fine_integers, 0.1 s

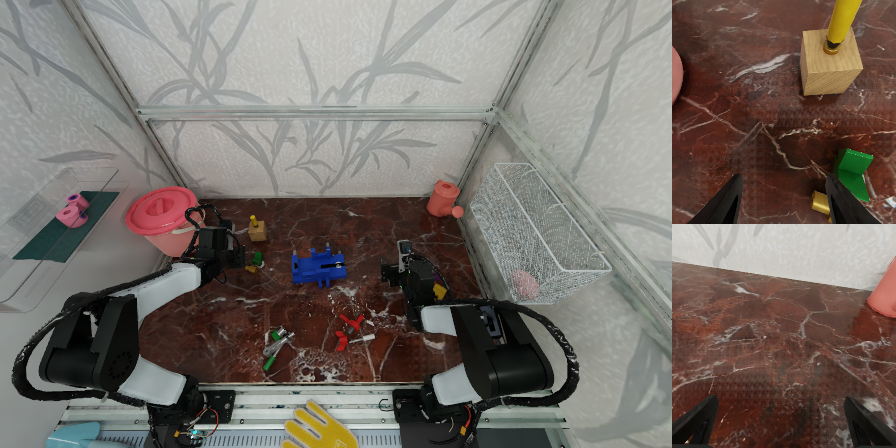R 386 -262 81, 92 8 -38, 12 -99 8, 95. L 414 280 79, 68 6 -73, 4 -100 -5, 56. Camera -53 -57 797, 64 0 -77, 0 -100 0
38606,-26190,8113,26002,2300,17462,9460,41425,27991,7860,-28663,-298,-11294,5561

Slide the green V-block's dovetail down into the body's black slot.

38606,-26190,8114,26001,2300,17462,9460,37957,24891,6891,-30552,2005,-6932,5468
